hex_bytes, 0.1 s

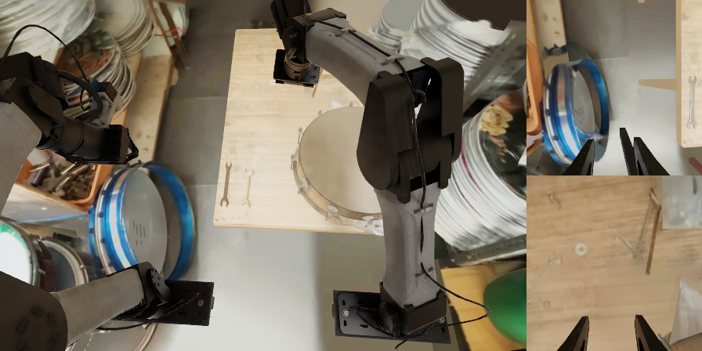R 65 489 521, 3 85 52, 99 5 -14, 44. L -299 453 283, 7 93 36, 100 -6 -5, 37. Camera 603, -3 90 44, 100 3 0

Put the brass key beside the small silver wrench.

86C85386C7FE83880A862800800800800800800954
